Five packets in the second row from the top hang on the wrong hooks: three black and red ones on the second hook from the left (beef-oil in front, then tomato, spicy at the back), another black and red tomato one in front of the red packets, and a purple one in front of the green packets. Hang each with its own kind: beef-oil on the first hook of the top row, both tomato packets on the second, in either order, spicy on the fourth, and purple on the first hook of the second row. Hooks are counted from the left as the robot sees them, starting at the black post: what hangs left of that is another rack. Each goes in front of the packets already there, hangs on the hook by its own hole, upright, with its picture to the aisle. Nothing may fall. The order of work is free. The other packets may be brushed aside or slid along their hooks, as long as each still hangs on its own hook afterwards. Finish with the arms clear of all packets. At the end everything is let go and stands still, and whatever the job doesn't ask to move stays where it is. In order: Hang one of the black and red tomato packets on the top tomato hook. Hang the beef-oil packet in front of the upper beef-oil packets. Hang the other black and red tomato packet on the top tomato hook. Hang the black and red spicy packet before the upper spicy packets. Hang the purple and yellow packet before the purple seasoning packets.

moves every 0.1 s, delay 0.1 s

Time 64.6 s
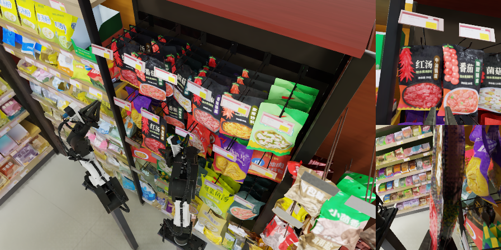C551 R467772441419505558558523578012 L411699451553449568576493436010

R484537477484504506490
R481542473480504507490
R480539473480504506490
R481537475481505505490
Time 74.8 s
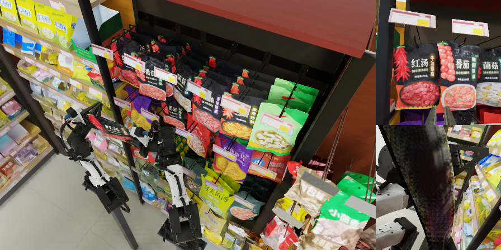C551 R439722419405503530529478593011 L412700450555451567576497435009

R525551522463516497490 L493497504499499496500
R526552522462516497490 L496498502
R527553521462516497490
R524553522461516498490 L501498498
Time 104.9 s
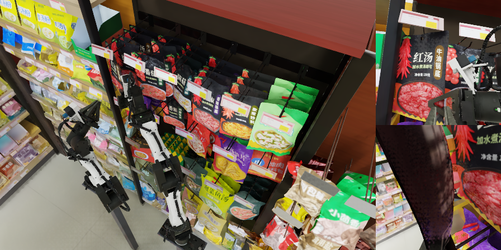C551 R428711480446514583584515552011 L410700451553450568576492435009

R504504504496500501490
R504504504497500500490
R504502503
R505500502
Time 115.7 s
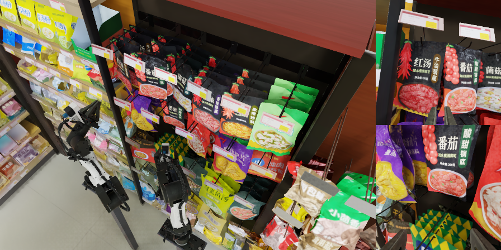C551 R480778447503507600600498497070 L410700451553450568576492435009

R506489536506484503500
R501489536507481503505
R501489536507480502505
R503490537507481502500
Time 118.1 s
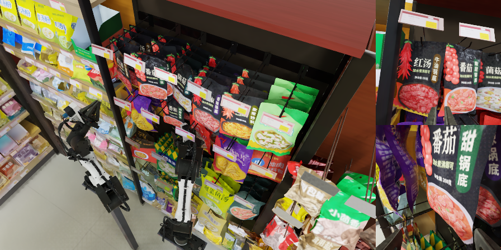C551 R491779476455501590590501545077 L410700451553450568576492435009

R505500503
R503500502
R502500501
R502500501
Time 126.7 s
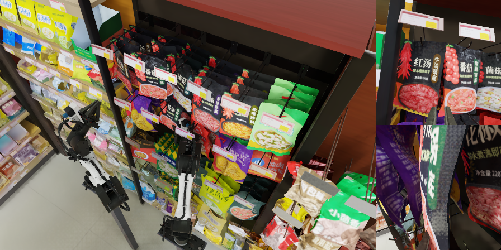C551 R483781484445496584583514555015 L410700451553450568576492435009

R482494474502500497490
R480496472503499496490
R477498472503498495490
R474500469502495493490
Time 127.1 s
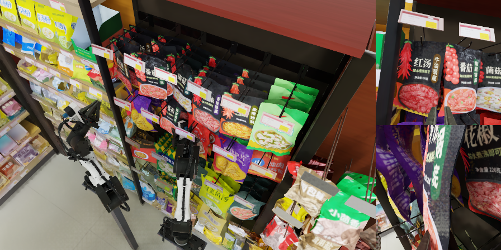C551 R483778477452499588587517547015 L410700451553450568576492435009

R472502466502492492490
R470505463501489490490
R467509463500486489490
R466514470500485490490
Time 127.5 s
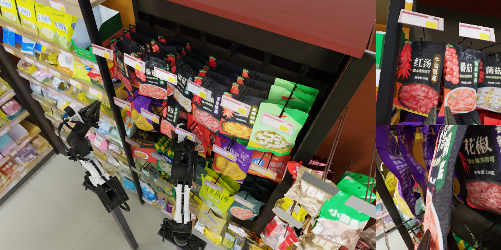C551 R483773469458501591590516541015 L410700451553450568576492435009

R464519472499483490490
R462524473498482490490
R460525471498481490490
R459528472497480490490
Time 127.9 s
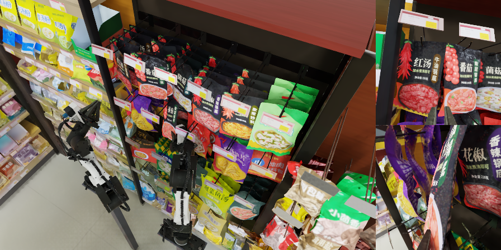C551 R484770465461502592591514539015 L410700451553450568576492435009

R458532474496479490490
R457535475495478490490
R455537474494477491490
R454538472493476491490
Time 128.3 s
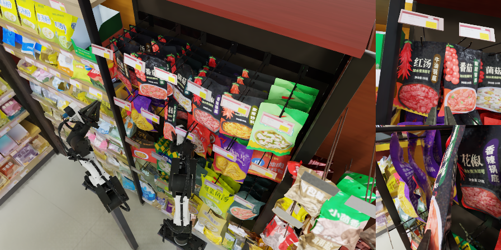C551 R485767463463501593592512537015 L410700451553450568576492435009

R452540471493475491490
R451542473492474491490
R451545475492474491490
R450546476491473492490
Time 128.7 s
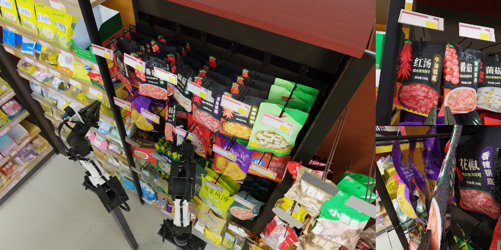C551 R485766461465501594593510535015 L410700451553450568576492435009

R450547477491473492490
R450547477491473493490
R450547477491473493490
R450546477491473493490
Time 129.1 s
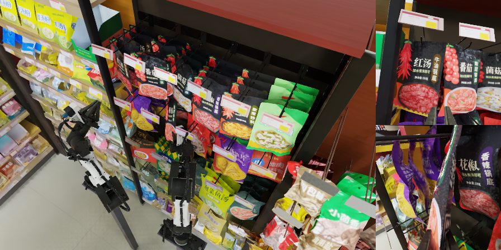C551 R485766461465502594593510535014 L410700451553450568576492435009

R453544478492473493490
R454543479493473493490
R455543479493473492490
R455543479493474492490
R455542479493474492490
R455542479493474493490
R455542479493474492490
R456542479493474492490
R456542479493474492490
R456542479493474492490
R456542479493474492490
R456542479493474492490
R456542479493474492490
R456541479493474492490
R456541479493474492490
R456541479493474492490
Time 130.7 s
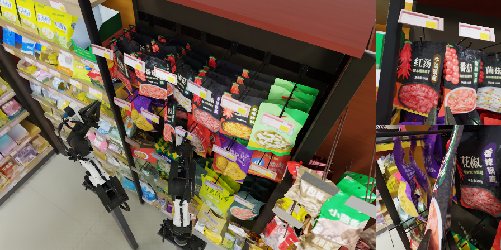C551 R484767461465502593593511535014 L410700451553450568576492435009

R456541479493474492490
R500500500500500500490
hold
R498501499
R498502498500497498490
R498502498500496498490
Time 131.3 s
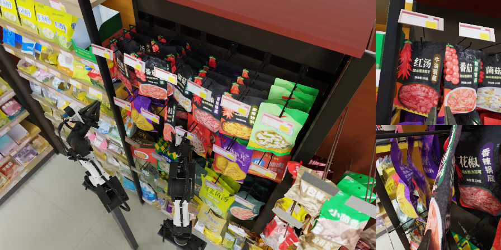C551 R484766461467502594594513532014 L410700451553450568576492435009

R497503498501496497490
R498506501501495498490
R498509504501493498490
R499515509501491498490
R500521514501489499490
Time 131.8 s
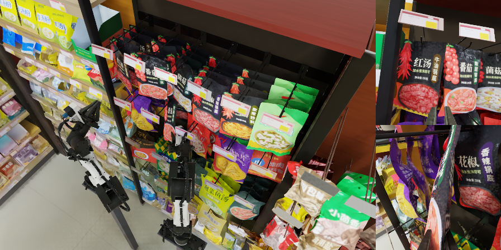C551 R484766461467502594594512532014 L410700451553450568576492435009

R500526518501487500490
R500530522499485501490
R498532523497484501490
R496534523496483502490
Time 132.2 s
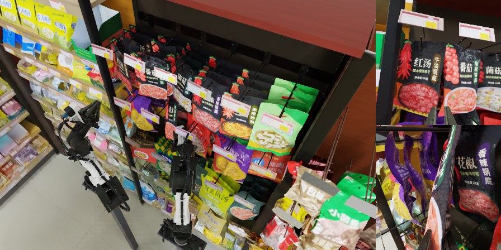C551 R487769466464497593593509537014 L410700451553450568576492435009

R494535523495482502490
R493536523495481502490
R493535523495481502490
R494533521495481502490
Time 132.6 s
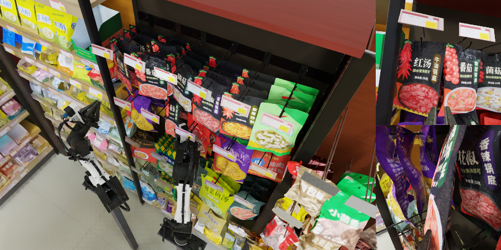C551 R488774473456496590589508544014 L410700451553450568576492435009

R494529515495484502490
R494527513495485502490
R494526512495486502490
R495525513495486502490
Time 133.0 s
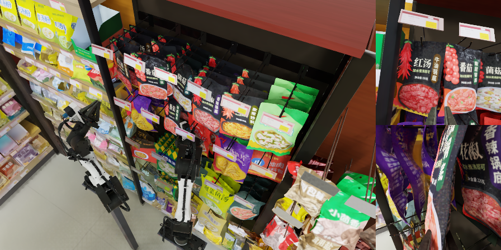C551 R488777477450496586586507550013 L410700451553450568576492435009

R495525512495486501490
R496523509495487501490
R496523509495488501490
R496523510495488501490
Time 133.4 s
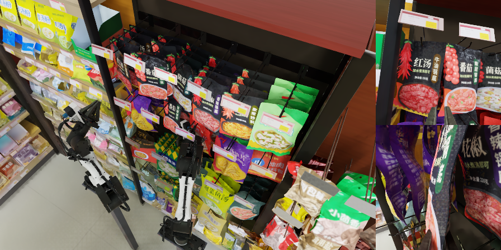C551 R488778480446495584584507554013 L410700451553450568576492435009

R496524511495488501490
R497523509495489501490
R498521506495490501490
R498520504494491501490
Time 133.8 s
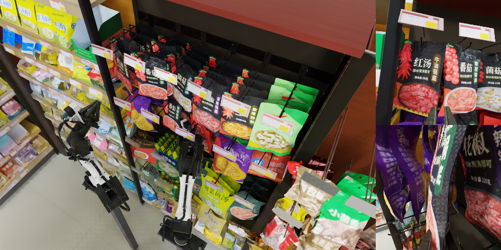C551 R487779482444495582582506557013 L410700451553450568576492435009

R498520503494491502490
R498520503494491502490
R498520503494491501490
R497519502494492502490
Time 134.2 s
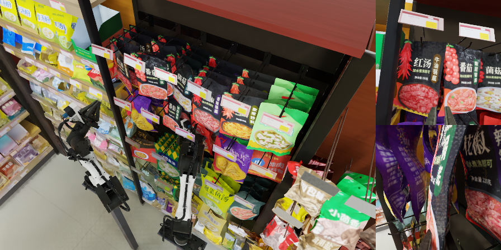C551 R488779482441494581581505559012 L410700451553450568576492435009

R496518499494494502490
R495517497493496502490
R496516496493497502490
R496516496494497501490
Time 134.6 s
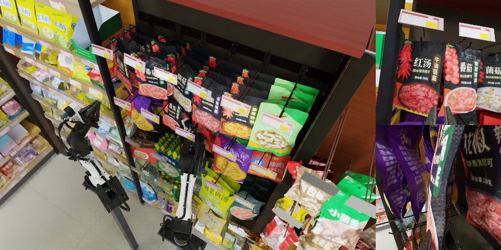C551 R488779483439494579579506561012 L410700451553450568576492435009

R496516497494498501490
R497516497494498501490
R497515497494499500490
R497515497495499500490
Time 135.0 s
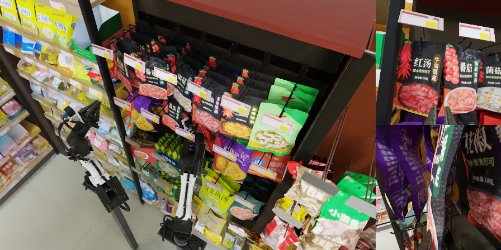C551 R487780483438494578578506562012 L410700451553450568576492435009

R498514497495499500490
R498514497495499500490
R499513498495500500490
R499512498496500500490
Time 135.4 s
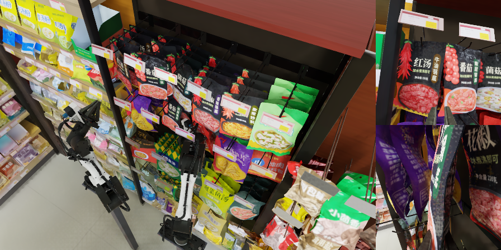C551 R487781483437495577577507564012 L410700451553450568576492435009

R500510499496501500490
R501508499497502501490
R502508499497502501490
R502508499497502501490
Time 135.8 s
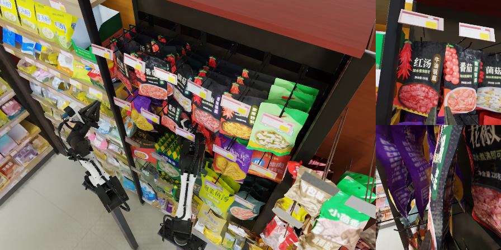C551 R486781482436496577577507564012 L410700451553450568576492435009

R502507500497502501490
R502507500497502501490
R502507500497502501490
R503507500497502500490
R503506500
R503506500
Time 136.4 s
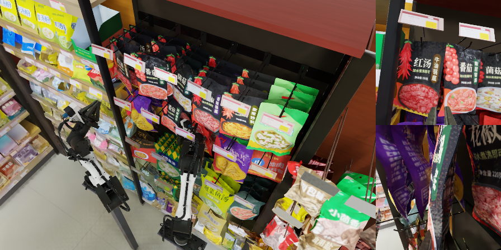C551 R486781483437496577577507563012 L410700451553450568576492435009

R503506499
R503506499
R503505499
R502505500
R502505500
R502504500
R502504499
R502504499
R502504500
R502504500
R502504500
R502504500
R503502500
R504500500498499500490
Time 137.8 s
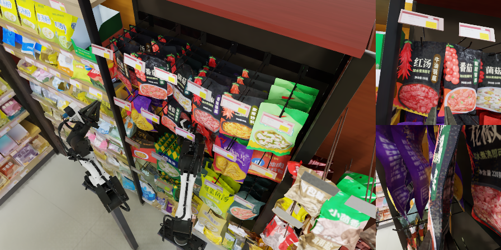C551 R486782482437496578578506563012 L410700451553450568576492435009

R505497500
R506494500498498499490
R506493500498497499490
R505493500498497499490
R504493497499496498490
R503493495500494497490
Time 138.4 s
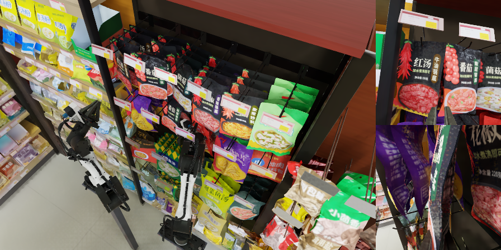C551 R486782482437497578577506563012 L410700451553450568576492435009

R502493490500493496490
R501493486501493496490
R498493484501493496490
R496493483501493497490
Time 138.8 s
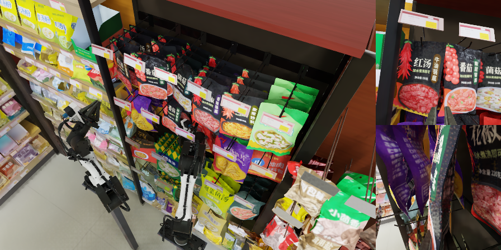C551 R487781481436500577577506564012 L410700451553450568576492435009

R495494483502493497490
R495495483502492497490
R494495483503492497490
R493495482503492496490
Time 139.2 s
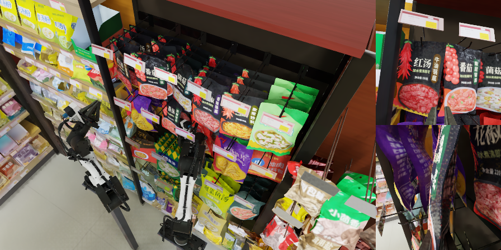C551 R486781478436501577577507564012 L410700451553450568576492435009

R493496483503492496490
R494497485503492496490
R495497488503492497490
R495497489503492497490
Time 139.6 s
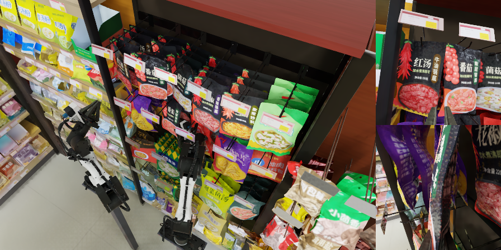C551 R486780477436502577577506564012 L410700451553450568576492435009

R495497489503492498490
R495497489503492498490
R495497489503492498490
R495497489502492498490
R495498490502492498490
R495497490502492498490
R495497490502492498490
R495497490502492498490
R495497490502492498490
R495497490502492498490
R494497489502492498490
R493498488502492498490
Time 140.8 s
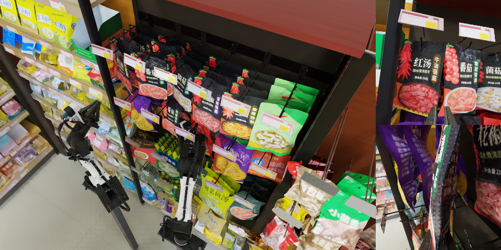C551 R486780477436502577577506564012 L410700451553450568576492435009

R491499484502491499490
R489499481501491499490
R487499477501491499490
R485499473500491498490
R483499471500491498490
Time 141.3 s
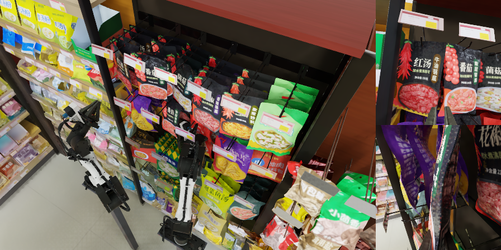C551 R486779474436502577577506563012 L410700451553450568576492435009

R481500471500490498490
R481502475501490498490
R481503477501489498490
R480504477501489498490
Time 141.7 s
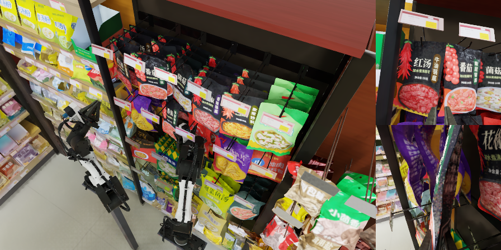C551 R485778471437502578578506563012 L410700451553450568576492435009

R480503476500489498490
R480503477500489498490
R480504478500489498490
R485501483499492500490
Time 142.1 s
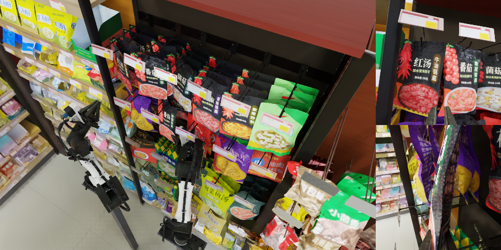C551 R481780465433504574574505567012 L410700451553450568576492435009

R491498489499495500490
R493497492499496500490
R494497495499496501490
R495497496499496501490
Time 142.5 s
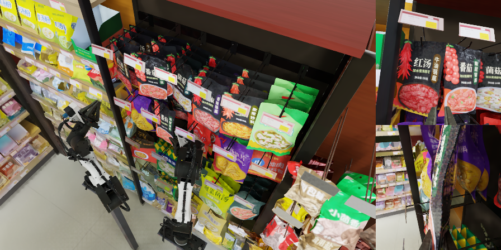C551 R480780464432504573573505568011 L410700451553450568576492435009

R495497496499496501490
R495497496500497501490
R496497497
R496497497
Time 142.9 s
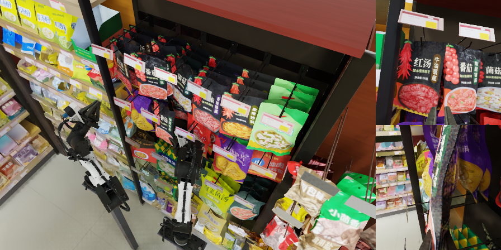C551 R479780463431504572572505569011 L410700451553450568576492435009

R497497498
R498497499
R499496500
R500496501
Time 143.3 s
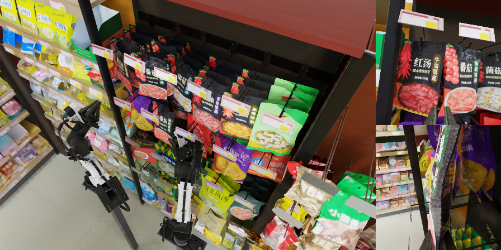C551 R478780462430504571571506570011 L410700451553450568576492435009

R501496502
R501496502
R501496502
R501496502
R502497502
R502497502
R501498500504500497490
R501499498507500494490
R501503499510500493490
R501506499511500493490
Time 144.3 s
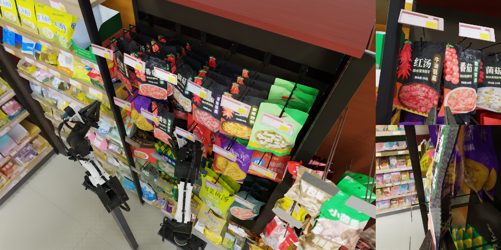C551 R478781462429505571571504571011 L410700451553450568576492435009

R502506501511500494514
R502507502510500495500
R502507503508501496521
R505500505508503497511
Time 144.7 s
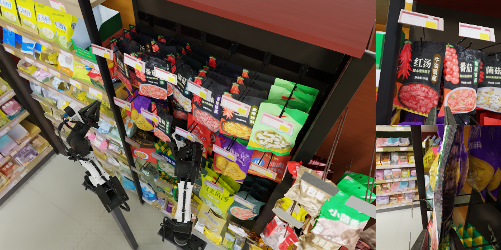C551 R476784460427506568568501573028 L410700451553450568576492435009

R507493511509504499514
R506490515508505500509
R505488520507506502500
R504485525506507504500
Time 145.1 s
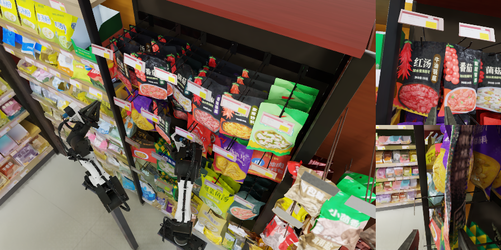C551 R475785460426506567567501574042 L410700451553450568576492435009

R506482530506509505500
R508481531506510506500
R511482528507510504500
R513483524508510503494
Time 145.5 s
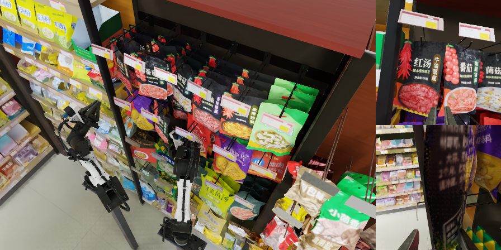C551 R472784463425505566567507574042 L410700451553450568576492435009

R513483521508510502494
R512484519508510502479
R510484517508509502482
R510484516508509502480
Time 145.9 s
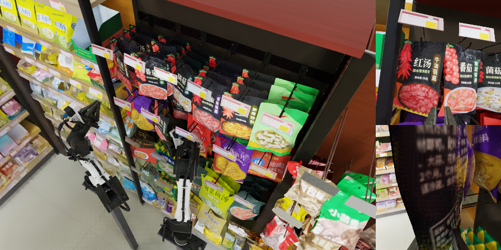C551 R472784464426505567567510573020 L410700451553450568576492435009

R509484515508509502488
R511484515509509502489
R511484514509509501493
R512482514510509501489
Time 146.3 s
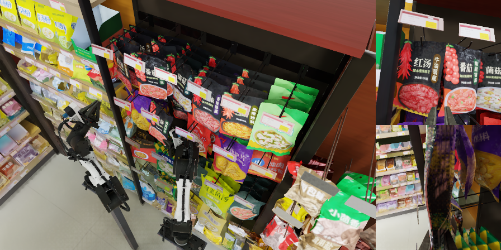C551 R471784464426505567567512573011 L410700451553450568576492435009

R513479514510509500490
R513478514510509500490
R513476514510509500490
R513476514510509500490
R513476514510508500490
R513476514510508500490
R513476514510508500490
R513476514510508500490
R512476514510508500490
R512477514510508500490
R511477512510507500490
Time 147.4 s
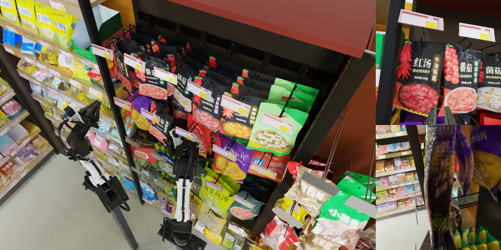C551 R472784465428505569569513571011 L410700451553450568576492435009

R508477510510505500490
R505478508510503500490
R504480506510502499490
R503482505509501499490
